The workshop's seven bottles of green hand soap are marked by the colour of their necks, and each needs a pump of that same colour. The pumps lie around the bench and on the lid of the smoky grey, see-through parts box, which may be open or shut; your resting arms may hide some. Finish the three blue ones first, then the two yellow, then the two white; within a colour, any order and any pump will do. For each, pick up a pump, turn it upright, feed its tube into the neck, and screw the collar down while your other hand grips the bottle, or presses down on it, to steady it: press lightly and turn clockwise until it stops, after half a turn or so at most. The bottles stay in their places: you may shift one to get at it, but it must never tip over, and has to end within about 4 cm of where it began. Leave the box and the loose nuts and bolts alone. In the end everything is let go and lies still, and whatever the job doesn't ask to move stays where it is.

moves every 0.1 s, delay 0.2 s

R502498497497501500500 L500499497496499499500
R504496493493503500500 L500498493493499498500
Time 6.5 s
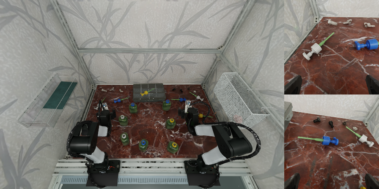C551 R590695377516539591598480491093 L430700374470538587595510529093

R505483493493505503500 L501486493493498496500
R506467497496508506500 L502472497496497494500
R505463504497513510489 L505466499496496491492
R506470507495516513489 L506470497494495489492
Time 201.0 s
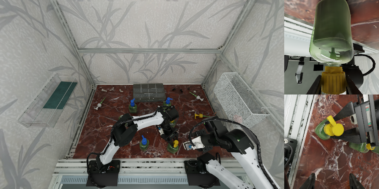C551 R574669303464590524472465590047 L558693303546567441578502563032

L499503500
hold
hold
hold
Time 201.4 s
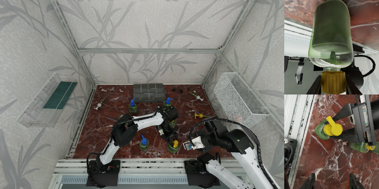C551 R574669303464590524472465590047 L558694303547566442578501563032

hold
hold
L500500500500500500490
hold
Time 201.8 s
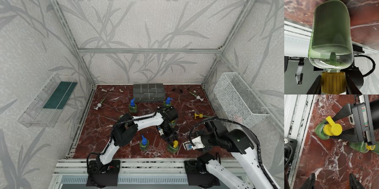C551 R574669303464590524472465590047 L558694303547566442578500563032

hold
hold
L500500500500500500529
L500500500500500500529
L500500500500500500526
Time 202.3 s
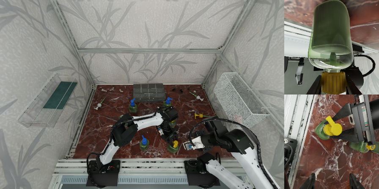C551 R574669303464590524472465590047 L558694303547566442578500563033

hold
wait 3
R497498505504495499500 L490491503499501501500
R493496510507490498500 L481483507499503503500
R488495511510484497500 L477473517501501503500
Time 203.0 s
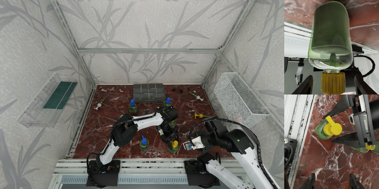C551 R574669303464590524472465590047 L557694303547567442578500563059

R483493512512481497500 L479464524504500502500
R487493510511485499500 L484471517504500501500
R487492510511486499507 L489472520507497500500
R486491509511485500507 L492472524510494498500
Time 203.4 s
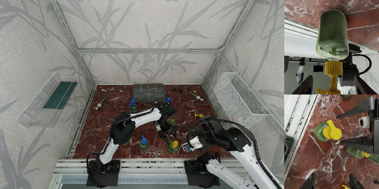C551 R570669304463590523455461581047 L552688311546569444577500564059

R486492508510486500500 L496473524510494497500
R483492507510483499500 L499472528515492496505
R481491507511481499500 L500473530518491497500
R478492507512478499500 L504473530522488496505
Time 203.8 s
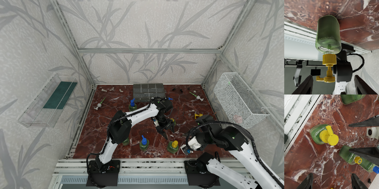C551 R568669305461589523446458573053 L550684316548572450574496567060

R477491508513477499500 L507472532524486495500
R477495505511476498500 L508474532525484493500
R478500502509476496500 L509478531525483492500
R482506501504481495500 L509482530526483491500
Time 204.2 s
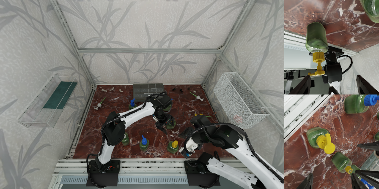C551 R561670305460590519428456553053 L550677325555579472566479572066

R485511500500486494500 L512482529526483490500
R491516501497492493500 L513480528527483488507
R495519502495495492500 L513477529528482486507
R498516502496498493500 L511476529529482485506
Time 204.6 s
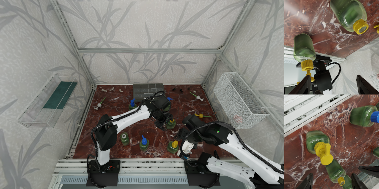C551 R557674304464593510416463541053 L550677330560580497555462574069

R499512502497498495500 L510474530530482484500
R500506501 L509472530530483484500
L508471529530482484500
L505469528531482484505
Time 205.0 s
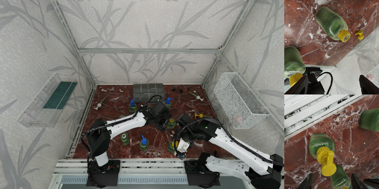C551 R556678305471596504414472542053 L549678334563574522543442569074

L503467527531481484505
L499464525531480485506
L497460523531480485500
L494458518531479486505
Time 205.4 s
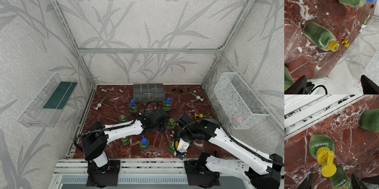C551 R556679305471596504413472541053 L547679338561563547532426559080

L492457514531479488500
L490457508531478488505
L487457504531478489500
L483460496530479489500
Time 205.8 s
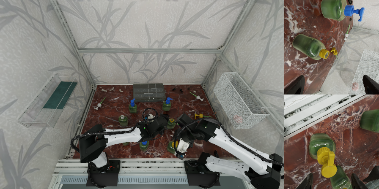C551 R556679305471596504413472541053 L545677339555547569522412543086

L481462490529479489500
L478465483528481489500
L477468479526482489500
L475474478523484491500
